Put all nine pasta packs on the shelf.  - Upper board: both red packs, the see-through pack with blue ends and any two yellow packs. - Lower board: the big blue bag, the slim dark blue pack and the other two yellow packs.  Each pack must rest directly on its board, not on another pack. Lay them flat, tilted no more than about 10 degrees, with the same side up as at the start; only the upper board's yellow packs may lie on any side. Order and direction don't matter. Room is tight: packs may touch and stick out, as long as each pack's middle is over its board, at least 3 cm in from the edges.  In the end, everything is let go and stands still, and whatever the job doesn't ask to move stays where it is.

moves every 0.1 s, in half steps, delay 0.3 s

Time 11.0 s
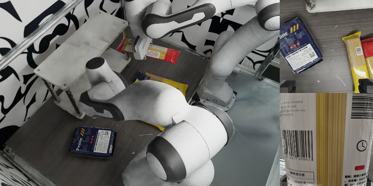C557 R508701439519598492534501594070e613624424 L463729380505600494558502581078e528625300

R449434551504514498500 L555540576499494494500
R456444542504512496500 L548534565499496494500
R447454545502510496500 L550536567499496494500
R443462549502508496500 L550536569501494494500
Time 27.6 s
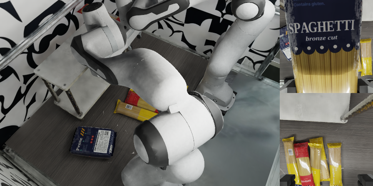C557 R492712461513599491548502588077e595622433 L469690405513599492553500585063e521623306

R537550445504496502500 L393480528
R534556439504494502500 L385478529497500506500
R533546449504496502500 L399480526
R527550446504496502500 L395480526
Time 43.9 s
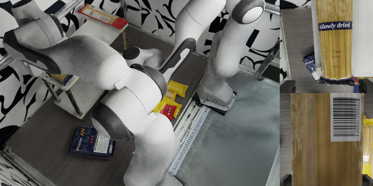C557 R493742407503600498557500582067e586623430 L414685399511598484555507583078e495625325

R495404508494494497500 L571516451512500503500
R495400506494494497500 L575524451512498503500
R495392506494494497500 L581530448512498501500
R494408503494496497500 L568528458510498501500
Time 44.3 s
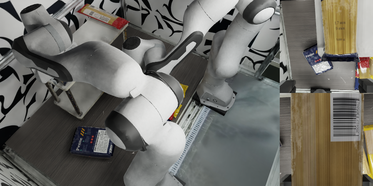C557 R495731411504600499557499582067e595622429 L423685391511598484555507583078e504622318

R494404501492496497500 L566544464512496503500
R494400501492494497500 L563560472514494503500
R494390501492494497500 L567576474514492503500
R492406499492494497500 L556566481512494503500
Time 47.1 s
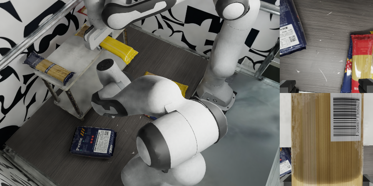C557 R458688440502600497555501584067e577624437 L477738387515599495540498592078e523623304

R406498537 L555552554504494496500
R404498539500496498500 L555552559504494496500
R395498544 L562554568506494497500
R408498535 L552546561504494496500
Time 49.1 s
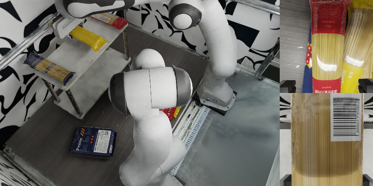C557 R423689457501600497552502585067e542645446 L509762412519598497535496594078e506626336

L506512519
R504502498 L504510517
R504502498 L502508516
R504502498 L502508516
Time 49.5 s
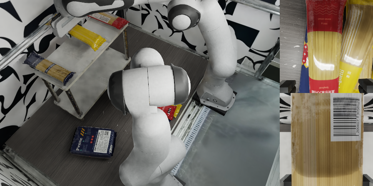C557 R423687458501600497552502585067e541646446 L511763413519598497535496593078e505627338

R504502498 L503506512
R504502498 L503506508
R504502498 L502504504
R504502498
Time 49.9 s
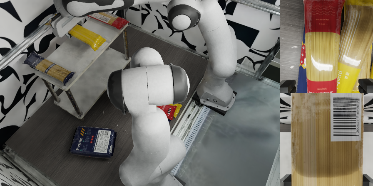C557 R423687458501600497552502585067e541646446 L511764414519598499535495594078e504627339

hold
hold
hold
hold
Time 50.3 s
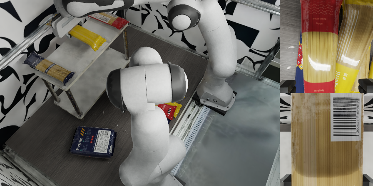C557 R423688458501600497552502585067e541646446 L511765415519598499534494594078e504628340

hold
hold
hold
hold
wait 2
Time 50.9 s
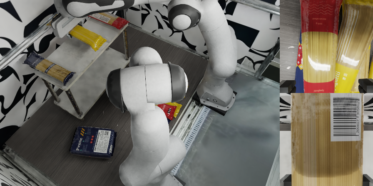C557 R423688458501600497552502585067e541645446 L511765415519598499534494594078e504628340

R496502502
hold
hold
hold
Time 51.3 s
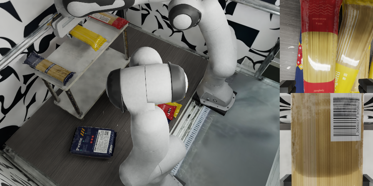C557 R423688458501600497552502585067e541645446 L511765415519598499534494594078e504628340

L496514496
L493530491502502500500
L489556485504504498500
L486580481504504498500
L492586481502506496500
L495584487500506496500
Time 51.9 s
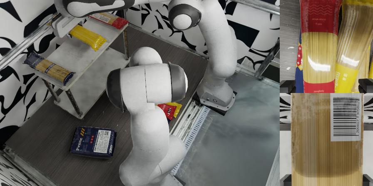C557 R423688458501600497552502585067e541645446 L511766415519598501535493594078e503628342

L499568494
L500552500
L502540504
L501532506
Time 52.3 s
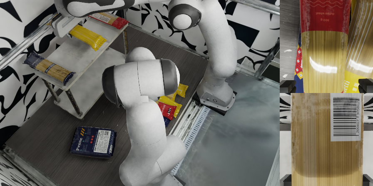C557 R423688458501600497552502585067e541645446 L510775413519598501535492593078e499631347

L501526508
L501526508
R498526498498500498500 L499526508
R498546496496500496500 L499526506
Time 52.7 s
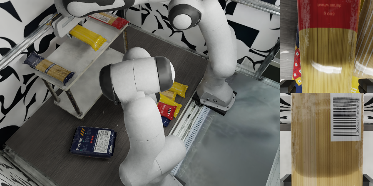C557 R423688458501600497552502585067e541645446 L511779412520598501535492593078e497634352

R498550496496500496500 L499524506
R500552498 L500524504
R502546498 L500524504
R504538498 L500524504
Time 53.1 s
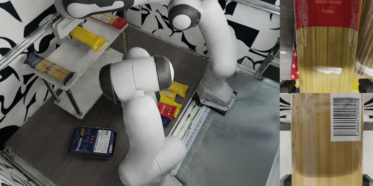C557 R423691458502600497552502585067e541646447 L511780412520598501536492593078e496635353

R506530499 L500524504
R506524499 L500522504
R506514499 L500520504
R506512499 L500522504
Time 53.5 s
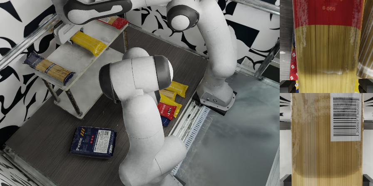C557 R422698458503600496552502585067e540647447 L511781412520598501536492593078e496636354

R506514499 L500524504
R506516499 L500524504
R508518499 L500524504
R508514499 L500518504
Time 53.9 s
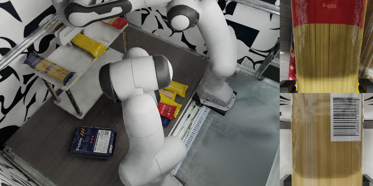C557 R422701458503600496553502585067e540647447 L511782412520598501536492593078e496636355

R508508497 L500516504
R508502497 L500512504
R506498497 L500512504
R508498497 L500512504
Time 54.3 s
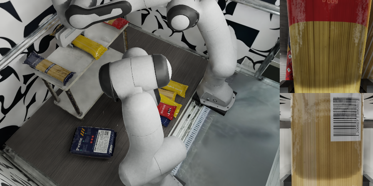C557 R422703458503600496553502585067e540647447 L512784412520598501536492593078e495637357

R506498497 L500512504
R508498499 L500512502
R508498499 L500510502
R506498499 L500508502
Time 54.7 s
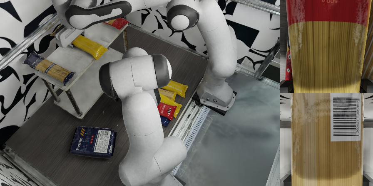C557 R422704458503600496553502585067e540647447 L512784412520598501536492593078e495638357

R506498499 L500508502
R504498500 L500508500
L500506500
L500506500
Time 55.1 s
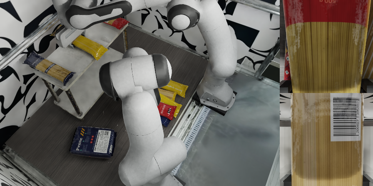C557 R423704458503600496553502585067e541646447 L511785412520598501537491592078e495638357

L500506500
L500506500
L500506500
L500506500
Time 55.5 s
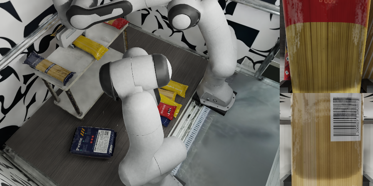C557 R423703458503600496553502585067e541646447 L511785412520598501537491592078e495638357

L500506500
R498500500500500500514 L500504500
R498500500500500500513 L500502500
R498500500500500500510 L500502500500498500494
R500506500 L500502500500498500494
R500514500 L500502500500498500489
R498518500 L500502500500498500489
R498516500 L500502500500498500494
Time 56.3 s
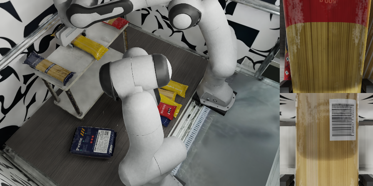C557 R423701458502600496553502585078e542645447 L511785412520598501537491592076e495638357

R498514500 L500502500500498500494
R496474502 L500466500500498500494
R496434504 L500430500500498500504
R517404494 L489390491
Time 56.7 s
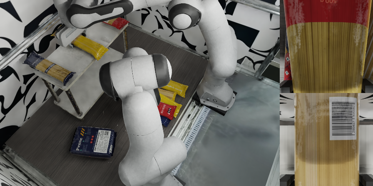C557 R423702458502600496553502585077e542645447 L511785412520598501538491592075e495638357

R538390484 L478352482498500500500
R565416470 L461342468500504504500
R586442460 L448346453499504506500
R603468454 L444362436499504508500
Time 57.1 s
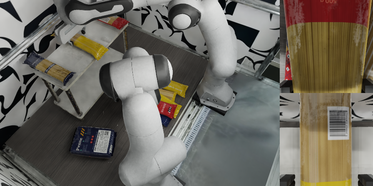C557 R424696458502600496553502585077e542644447 L512781413521598501537491593075e497636354

R592486463 L456394435497504508500
R596494463 L458402434497504508500
R598496463 L458404434497504506500
R607494458 L454398433497504506500
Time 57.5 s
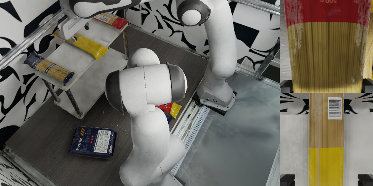C557 R434687452503600495552503586077e551637444 L505762412521598501539491592075e505626336

R592492465 L457410442
R596492465504506502500 L457406442
R600494465504506502500 L458402440497502506500
R606496462502506502500 L456396437
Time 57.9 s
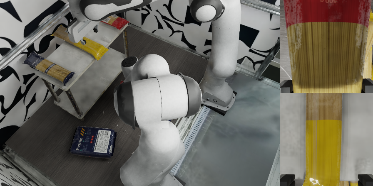C557 R445687447504600495551502586077e562630441 L499752407519598499542492591075e512623324

R589496468502506502500 L463410442
R591506477504506502500 L463406444499502506500
R594520485504506502500 L463402444497504506500
R599532489504506502500 L462396440497504506500
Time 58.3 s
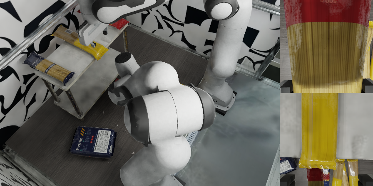C557 R455687443505600495551502586077e572626439 L495743403519598499543493590075e518622315

R585528492504506502500 L469408449
R580536504506506503500 L470402453
R577544515506506503500 L474398455498502504500
R578556524506506503500 L472388453498504502500
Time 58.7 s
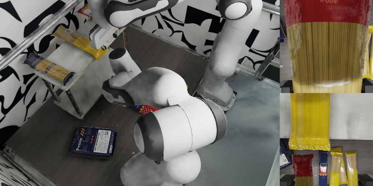C557 R466690441506600495551501586077e582623436 L490733399518598498544493589075e523623306

R564546522504504502500 L476402459
R566548526504502502500 L478400460
R566550528506500503500 L480396460498502502500
R571556531506500503500 L480388458
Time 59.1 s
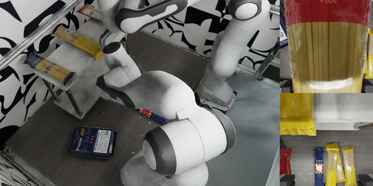C557 R476697442508600497553499585077e590622434 L486721396518598498546493589075e528625299

R560544526 L486402460
R562546526506498501500 L479402466500502504500
R564550528506498501500 L475402467
R569558531508498501500 L469396471498504502500
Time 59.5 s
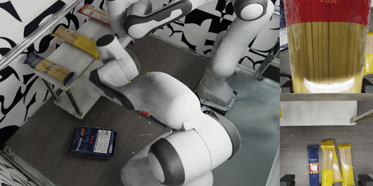C557 R484706445509600497554497584077e594622433 L482710394519598498547493588075e530626295

R558546528508498501500 L475408471
R558550520508498501500 L463418486
R557554514508496501500 L452430499
R559564510506496501500 L439436512496502500500
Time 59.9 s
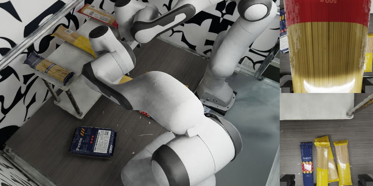C557 R492715448511599498554496584077e598622432 L478698392518598499548492587075e531627293

R549554509506496501500 L447448513
R546556500506496501500 L442460523494502497500
R543560492506496501500 L437470530494502497500
R544568484506496501500 L430474537
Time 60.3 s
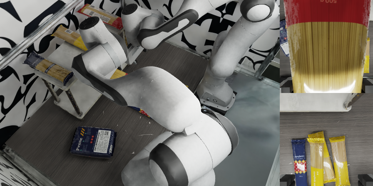C557 R500724449513599499555494584077e600622432 L470690394516599500549492587075e529626295

R536556483506496501500 L443476531
R531558471504496498500 L438478536
R526562462 L434478540498502500500
R523572452502498498500 L427476545
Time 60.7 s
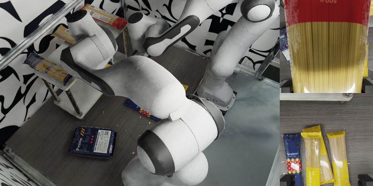C557 R506734448515599499554493584077e600622432 L461689400517599499549492587075e522623303

R516562457 L438474536
R517566453500500498500 L436474540
R515568451500502496500 L432474544
R517576445 L425472549502502502500
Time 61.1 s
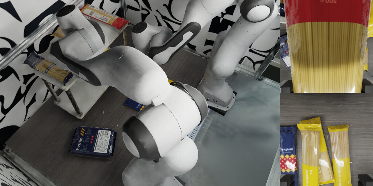C557 R512744443517599501551491586077e597622432 L450689407518598498550492586075e512622313

R513564453500502498500 L438472540
R515568451498502496500 L436472542
R515570449 L434472544
R517578443498502496500 L425470547
